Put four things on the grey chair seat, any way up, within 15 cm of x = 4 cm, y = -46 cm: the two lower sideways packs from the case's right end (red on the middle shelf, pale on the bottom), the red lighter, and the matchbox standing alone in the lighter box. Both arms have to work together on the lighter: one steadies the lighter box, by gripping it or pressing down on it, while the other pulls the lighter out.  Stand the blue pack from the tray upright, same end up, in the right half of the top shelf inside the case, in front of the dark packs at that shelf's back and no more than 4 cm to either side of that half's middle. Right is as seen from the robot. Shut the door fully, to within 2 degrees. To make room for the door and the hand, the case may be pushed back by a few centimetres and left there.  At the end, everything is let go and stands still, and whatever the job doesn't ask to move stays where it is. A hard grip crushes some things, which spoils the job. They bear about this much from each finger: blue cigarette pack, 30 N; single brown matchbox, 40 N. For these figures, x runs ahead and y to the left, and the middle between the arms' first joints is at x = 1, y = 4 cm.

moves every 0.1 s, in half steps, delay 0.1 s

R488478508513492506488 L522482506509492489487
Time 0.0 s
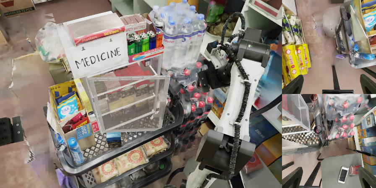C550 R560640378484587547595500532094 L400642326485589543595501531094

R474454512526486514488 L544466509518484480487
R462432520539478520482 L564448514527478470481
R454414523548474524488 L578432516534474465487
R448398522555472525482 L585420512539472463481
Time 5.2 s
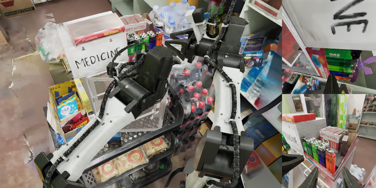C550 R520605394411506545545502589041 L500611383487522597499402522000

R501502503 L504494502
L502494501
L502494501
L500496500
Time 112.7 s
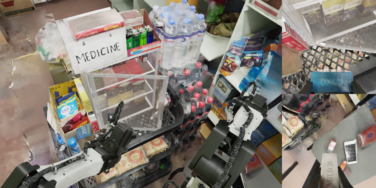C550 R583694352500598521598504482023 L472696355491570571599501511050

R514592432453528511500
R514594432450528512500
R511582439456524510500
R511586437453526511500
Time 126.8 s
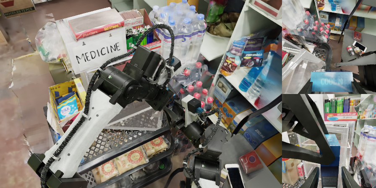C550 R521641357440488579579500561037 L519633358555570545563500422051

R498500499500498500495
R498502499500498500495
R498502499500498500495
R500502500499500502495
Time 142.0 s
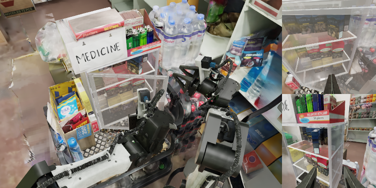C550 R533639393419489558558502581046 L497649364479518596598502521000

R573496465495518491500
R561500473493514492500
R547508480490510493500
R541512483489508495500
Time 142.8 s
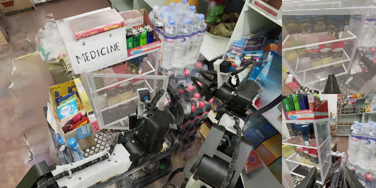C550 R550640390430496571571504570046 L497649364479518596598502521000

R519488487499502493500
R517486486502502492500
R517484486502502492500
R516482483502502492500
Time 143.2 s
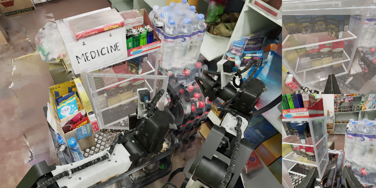C550 R553641390433499574574504567046 L497649364479518596598502521000

R512482483503500493500
R505482485504498495500
R500482487504496495500
R498482486504496495500
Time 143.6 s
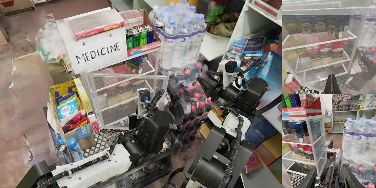C550 R555641390434500575575504566046 L497649364479518596598502521000

R498482486504496495500
R498480486504496495500
R499480488506496496500
R498484490503496497500
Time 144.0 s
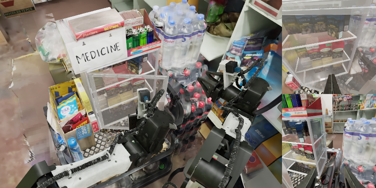C550 R555640389434500575575503566046 L497649364479518596598502521000

R498494495
R499496497
hold
hold
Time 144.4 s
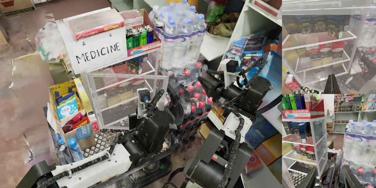C550 R555639388433500574574501567046 L497649364479518596598502521000

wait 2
L504496526
L505494551
L506494573
L497500582
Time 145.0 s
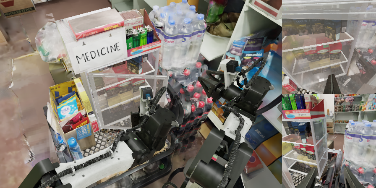C550 R555639388433500574574502567046 L499649368479518596598501521000

L492502584
L492500580
L493498558
L492496551
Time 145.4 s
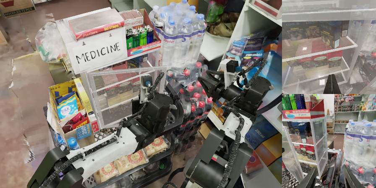C550 R555639388433500574574502567046 L498650380478519596598503522000

L490494546
L490494546
L489496534
L490498531
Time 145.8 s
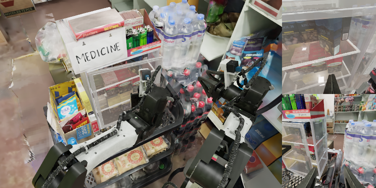C550 R555639388433500574574502567046 L498649386479520596598503521000

L491496529
L489494533
L487496529
L485496528
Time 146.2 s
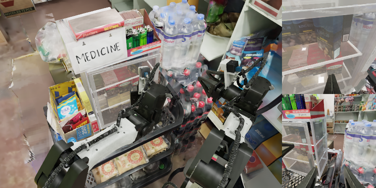C550 R555639388433500574574502567046 L497650389479520596598503521000

L487496527
L487494527
L489492524
L490494517
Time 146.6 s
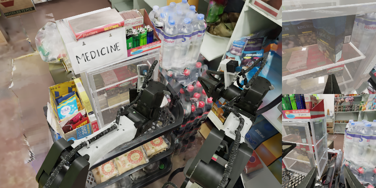C550 R555639388433500574574502567046 L496650391479520596598503521000

L493494515
L492494512
L492494512
L492494512
L492494512
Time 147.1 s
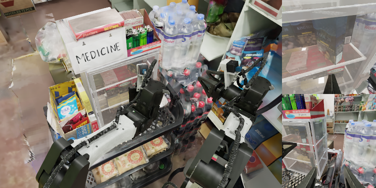C550 R555639388433500574574502567046 L496650392479520596598503520000

L496494509
L500494504
L500494504
L505490480504500495507
L509484456504500495507
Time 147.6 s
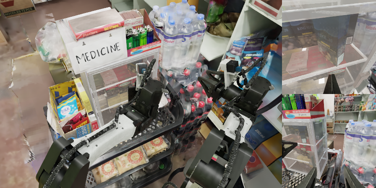C550 R555639388433500574574502567046 L495650393479520596598504521000

L513484438502500496525
L507484426501498498522
L505470423502496496511
L493466438504494495500
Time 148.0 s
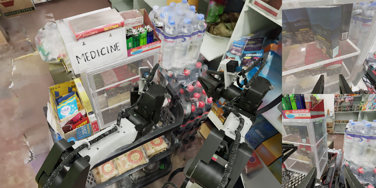C550 R555639388433500574574502567046 L498651388481520596598504518025

L486470445502492496525
L481484450500492500525
L485488447498492499513
L487490448497494501500
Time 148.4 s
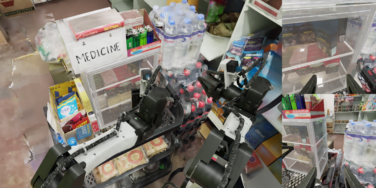C550 R555639388433500574574502567046 L499648384482518597598502518049

L487488448498494499500
L484488449497494501500
L484490449497492503500
L483492455497492503500
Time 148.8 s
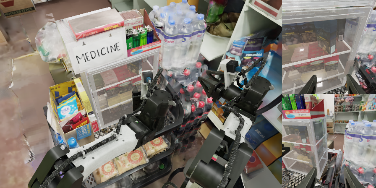C550 R555639388433500574574502567046 L500647381482518597598500518049

L482496459497494503500
L479498464496494505500
L478496466497494503500
L482494467497494503500
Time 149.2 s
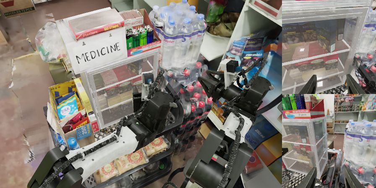C550 R555639388433500574574502567046 L501647380481518597598501519049

L482494467497494503500
L484494473497496503500
L488498483
L493506492
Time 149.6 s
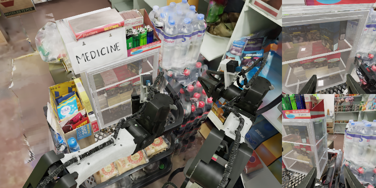C550 R555639388433500574574502567046 L499645376480518596598501520049

L498510499
L502510501
L504506502
L504504502
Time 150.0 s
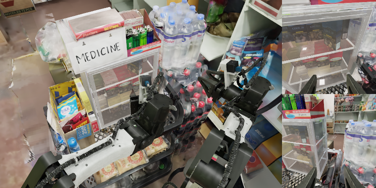C550 R555639388433500574574502567046 L498645375479519596598502521049

L504504502
L504504502
L504504502
L504502502
L504502502
L504502502
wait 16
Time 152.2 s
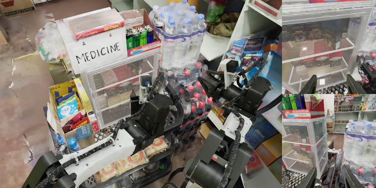C550 R555639388433500574574502567046 L498646375479519596598502521049

hold
hold
hold
hold
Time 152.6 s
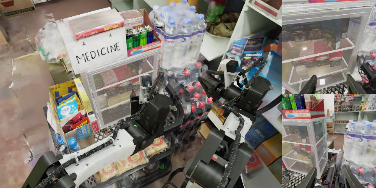C550 R555639388433500574574502567046 L498646376479519596598502521049

done
